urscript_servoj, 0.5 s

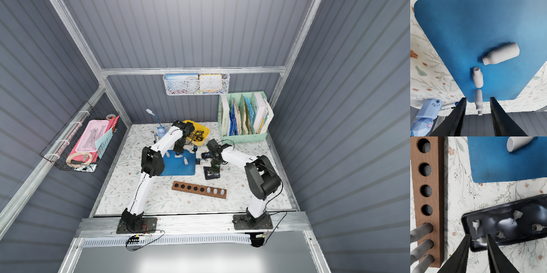R joints 31 99 66 -46 -13 -52, 277 -93 60, 2 30 -95, 99 -11 -1, 27. L joints -29 146 140 -93 -16 66, 418 116 70, 1 29 -96, -99 12 2, 41. Camera -130 -60 892, 63 -1 -77, -3 -100 -1
servoj([0.5351, 1.7352, 1.1474, -0.8000, -0.2325, -0.9051]) # right
rq_move(181) # right
servoj([-0.5129, 2.5459, 2.4508, -1.6168, -0.2713, 1.1577]) # left
rq_move(143) # left

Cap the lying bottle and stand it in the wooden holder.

servoj([0.5474, 1.7463, 1.1182, -0.7457, -0.2321, -0.9024]) # right
rq_move(179) # right
servoj([-0.5155, 2.5292, 2.3063, -1.4641, -0.2673, 1.1443]) # left
rq_move(142) # left
